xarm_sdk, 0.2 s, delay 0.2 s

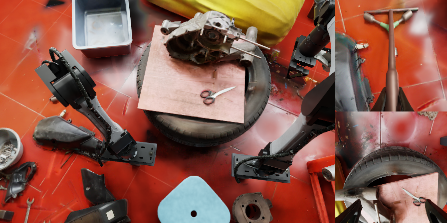R 337 -299 403, -1 1 -100, -96 29 1, 92. L 228 529 151, 23 37 -90, 85 -53 0, 18. Camera -142 80 1066, 36 4 -93, 12 -99 0
right.set_servo_cartesian([336.6, -298.9, 402.7, 179.4, 0.5, -106.6])
right.set_gripper_position(840)
left.set_servo_cartesian([227.8, 528.7, 151.1, -179.7, -25.5, 57.6])
left.set_gripper_position(162)

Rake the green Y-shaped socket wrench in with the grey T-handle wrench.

right.set_servo_cartesian([336.6, -298.9, 402.7, 179.3, 0.5, -106.5])
right.set_gripper_position(850)
left.set_servo_cartesian([266.3, 599.0, 224.5, -182.5, -22.5, 63.2])
left.set_gripper_position(30)
